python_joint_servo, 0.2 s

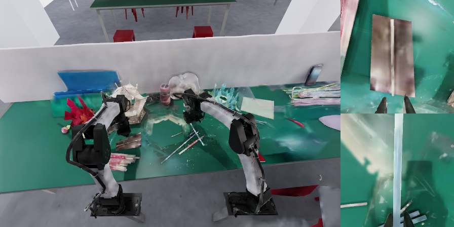R joints 32 131 115 -61 3 13, 431 -54 71, 23 8 -97, 31 -95 -1, 10. L joints 0 106 83 -69 -1 -109, 335 312 86, -2 2 -100, 95 32 -1, 16. Camera -117 60 825, 63 1 -78, 0 -100 -1
right.servo_j([0.552, 2.282, 2.012, -1.071, 0.057, 0.234])
right.gripper.move(0.010)
left.servo_j([-0.004, 1.849, 1.450, -1.200, -0.012, -1.896])
left.gripper.move(0.016)

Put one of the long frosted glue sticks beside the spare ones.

right.servo_j([0.457, 2.199, 1.906, -1.027, 0.036, 0.038])
right.gripper.move(0.005)
